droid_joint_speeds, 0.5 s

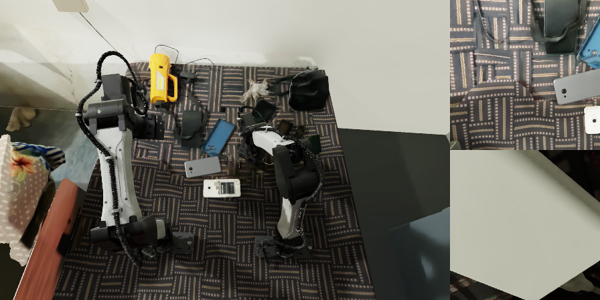R joints 20 109 69 -43 6 46, 343 -101 22, 14 -6 -99, -43 -90 -1, 9. L joints 13 77 98 -84 7 11, 274 250 312, 46 -2 -89, 0 -100 2, 94. Camera -132 13 932, 49 0 -87, 4 -100 2

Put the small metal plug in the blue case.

[0.24, -0.05, 0.56, -0.51, 0.15, 0.25, 1.00, 0.00, 0.00, 0.00, 0.00, 0.00, 0.00, 0.00]
